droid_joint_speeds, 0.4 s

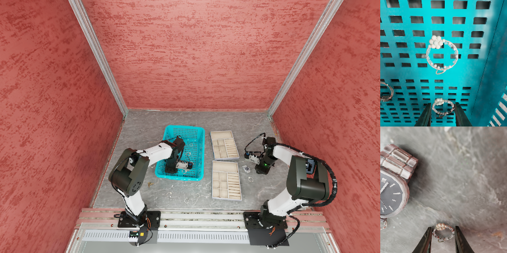R joints -10 94 50 -46 -1 -64, 254 -349 13, 0 0 -100, 81 -59 0, 31. L joints -31 100 59 -49 0 64, 251 162 16, -1 1 -100, -100 6 1, 30. Camera -122 62 880, 63 0 -77, 1 -100 0

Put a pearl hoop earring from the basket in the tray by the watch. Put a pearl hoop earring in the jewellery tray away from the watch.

[0.00, -0.26, 0.31, -0.38, -0.09, -0.13, 0.78, -0.15, -0.24, 0.34, -0.42, 0.03, -0.23, 0.78]
